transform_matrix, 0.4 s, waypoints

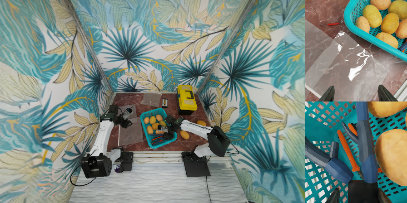R 149 -68 75, -19 42 -89, 94 -19 -29, 47. L 238 245 191, 32 -43 -84, -68 -73 11, 57. Camera -107 58 905, 62 -2 -78, -1 -100 2
right matrix: 0.292 0.937 -0.193 0.149 0.886 -0.189 0.423 -0.068 0.360 -0.294 -0.886 0.075; gripper: 0.047
left matrix: 0.664 -0.676 0.320 0.238 -0.535 -0.728 -0.429 0.245 0.523 0.114 -0.845 0.191; gripper: 0.057

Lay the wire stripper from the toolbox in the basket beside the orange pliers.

right matrix: 0.292 0.937 -0.194 0.152 0.887 -0.189 0.422 -0.067 0.358 -0.295 -0.886 0.056; gripper: 0.002
left matrix: 0.663 -0.677 0.320 0.238 -0.535 -0.728 -0.430 0.245 0.523 0.114 -0.844 0.191; gripper: 0.058
